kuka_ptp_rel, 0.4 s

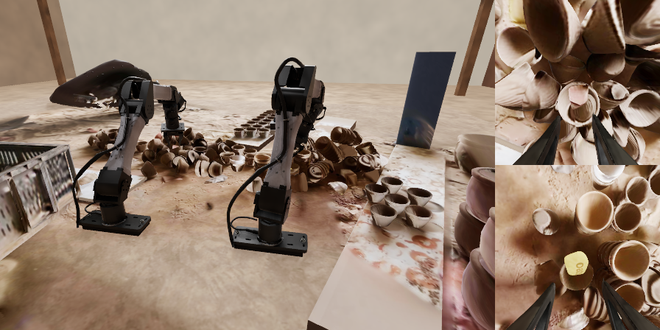R joints -14 114 98 -73 -21 -101, 385 -265 131, 11 35 -93, 99 -6 9, 63. L joints 3 136 126 -65 -5 -19, 524 273 92, 25 12 -96, 39 -92 -1, 41. Camera -603 -283 489, 91 17 -39, 18 -98 0

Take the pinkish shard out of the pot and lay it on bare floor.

R: PTP_REL {A1 0.17, A2 -0.04, A3 0.12, A4 -0.12, A5 0.23, A6 0.10}
R: GRIP(61.7)
L: PTP_REL {A1 0.03, A2 -0.07, A3 -0.17, A4 0.17, A5 -0.03, A6 0.01}
L: GRIP(39.6)
